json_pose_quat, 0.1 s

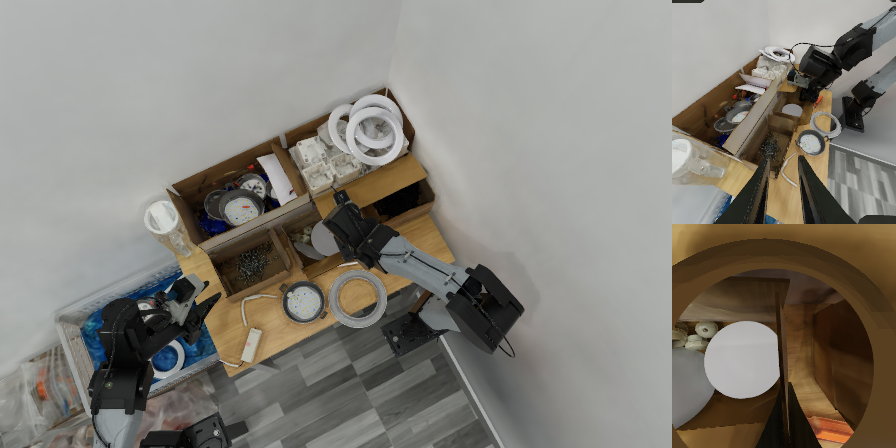R 255 -249 57, 43 -10 -90, -4 -100 9, 2. L 226 80 265, 31 -85 -43, -94 -35 2, 31. Camera -43 -59 1278, 27 -13 -96, -45 -89 -1
{"right": {"position": [0.255, -0.249, 0.057], "rotation": [0.047, 0.974, -0.009, 0.221], "gripper": 0.002}, "left": {"position": [0.226, 0.080, 0.265], "rotation": [0.313, 0.697, -0.478, 0.434], "gripper": 0.031}}

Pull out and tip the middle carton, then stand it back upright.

{"right": {"position": [0.252, -0.249, 0.075], "rotation": [0.017, 0.978, -0.026, 0.208], "gripper": 0.000}, "left": {"gripper": 0.030}}
